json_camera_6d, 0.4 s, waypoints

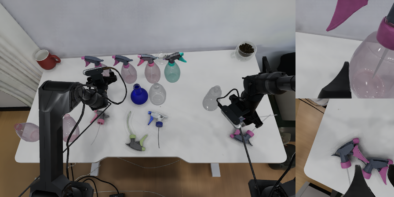R 359 83 737, 16 57 81, -42 -70 58, 41. L -224 -126 939, -11 -63 77, 97 -22 -4, 75. Camera 850, -10 -46 -88
{"right": {"position": [0.359, 0.083, 0.737], "rotation": [-0.895, 0.426, -0.128, -0.417, -0.702, 0.578], "gripper": 0.041}, "left": {"position": [-0.224, -0.126, 0.939], "rotation": [-0.194, -0.743, -0.641, 0.975, -0.221, -0.038], "gripper": 0.075}}

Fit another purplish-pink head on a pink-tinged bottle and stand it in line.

{"right": {"position": [0.398, 0.094, 0.741], "rotation": [-0.811, 0.575, -0.103, -0.524, -0.638, 0.564], "gripper": 0.041}, "left": {"position": [-0.227, -0.136, 0.979], "rotation": [-0.190, -0.757, -0.625, 0.968, -0.249, 0.008], "gripper": 0.036}}
